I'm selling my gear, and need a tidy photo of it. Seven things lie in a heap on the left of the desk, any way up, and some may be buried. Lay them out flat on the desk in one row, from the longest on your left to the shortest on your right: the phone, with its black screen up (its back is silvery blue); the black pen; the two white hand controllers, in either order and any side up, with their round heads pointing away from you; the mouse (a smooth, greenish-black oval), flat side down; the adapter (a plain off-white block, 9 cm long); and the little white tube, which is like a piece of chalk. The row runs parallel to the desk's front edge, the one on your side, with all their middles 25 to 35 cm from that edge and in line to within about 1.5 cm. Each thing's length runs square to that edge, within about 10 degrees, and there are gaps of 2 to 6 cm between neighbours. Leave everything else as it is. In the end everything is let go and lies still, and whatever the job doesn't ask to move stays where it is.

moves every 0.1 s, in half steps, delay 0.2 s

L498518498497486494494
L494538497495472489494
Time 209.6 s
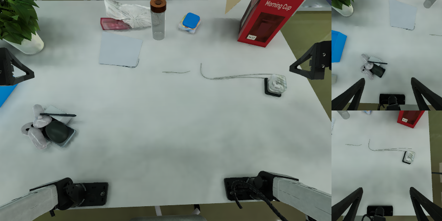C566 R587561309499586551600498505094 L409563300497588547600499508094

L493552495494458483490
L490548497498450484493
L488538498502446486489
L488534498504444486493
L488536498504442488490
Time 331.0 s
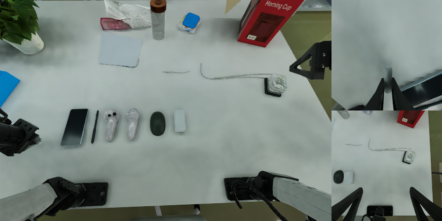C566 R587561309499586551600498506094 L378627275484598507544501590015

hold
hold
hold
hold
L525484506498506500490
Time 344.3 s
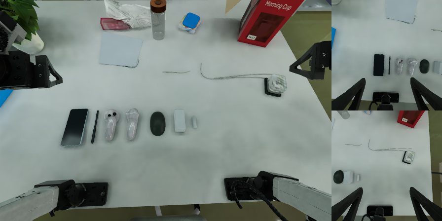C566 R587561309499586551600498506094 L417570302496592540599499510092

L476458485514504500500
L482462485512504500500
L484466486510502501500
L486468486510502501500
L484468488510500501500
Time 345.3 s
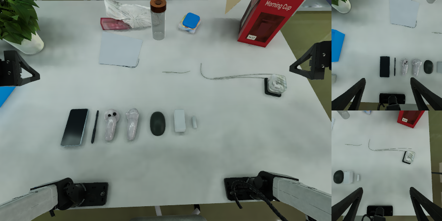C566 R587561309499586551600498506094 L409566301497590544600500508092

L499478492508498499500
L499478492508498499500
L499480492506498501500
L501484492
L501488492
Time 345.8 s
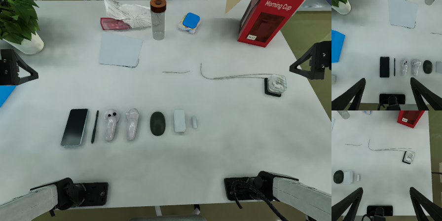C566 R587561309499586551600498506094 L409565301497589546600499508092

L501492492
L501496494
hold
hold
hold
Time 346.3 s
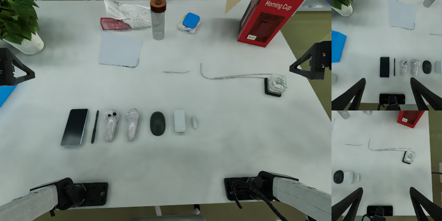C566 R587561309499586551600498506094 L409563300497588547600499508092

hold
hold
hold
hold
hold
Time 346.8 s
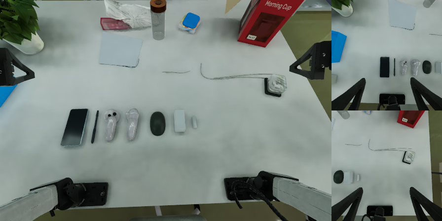C566 R587561309499586551600498506094 L409563300497588547600499508092

hold
hold
hold
hold
hold
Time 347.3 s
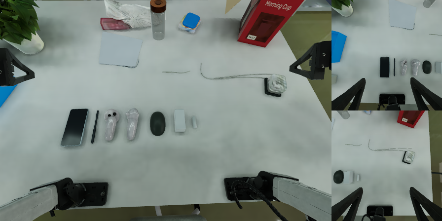C566 R587561309499586551600498506094 L409563300497588547600499508092

hold
hold
hold
hold
hold
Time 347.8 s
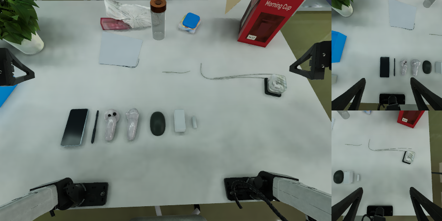C566 R587561309499586551600498506094 L409563300497588547600499508092

done
